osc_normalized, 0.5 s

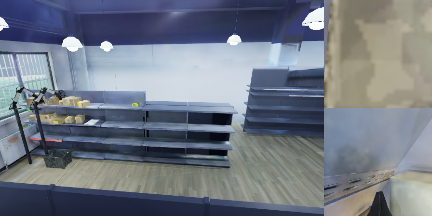R 551 -435 78, 68 -10 -73, -67 -49 -56, 0. L 320 -124 43, 55 -15 -82, 10 -96 25, 49. Camera -2938 -3084 1066, 95 10 -30, 10 -99 0

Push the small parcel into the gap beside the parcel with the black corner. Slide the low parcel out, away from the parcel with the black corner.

[0.056, 0.048, 0.028, -0.003, 0.006, 0.001, 1.00, -0.185, 0.099, 0.232, 0.049, -0.013, 0.050, -0.07]
